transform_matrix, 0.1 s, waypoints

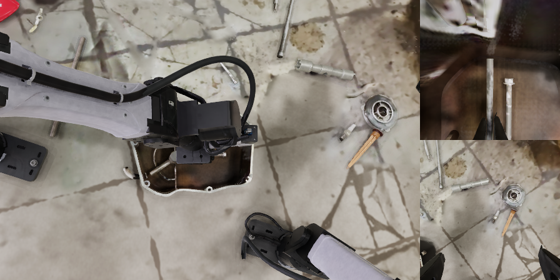R 274 -359 311, 45 -1 -89, -1 -100 0, 92. L 148 -76 36, 14 -43 -89, -95 -32 0, 6. Camera 2 0 698, 23 -11 -97, 31 -93 18
right matrix: 0.893 -0.009 0.450 0.274 -0.008 -1.000 -0.005 -0.359 0.450 0.001 -0.893 0.311; gripper: 0.092
left matrix: 0.282 -0.949 0.143 0.148 -0.844 -0.316 -0.433 -0.076 0.456 0.002 -0.890 0.036; gripper: 0.006

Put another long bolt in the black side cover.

right matrix: 0.893 -0.008 0.451 0.274 -0.007 -1.000 -0.005 -0.359 0.451 0.001 -0.893 0.311
left matrix: 0.285 -0.949 0.137 0.148 -0.847 -0.316 -0.428 -0.076 0.449 0.006 -0.893 0.036; gripper: 0.018
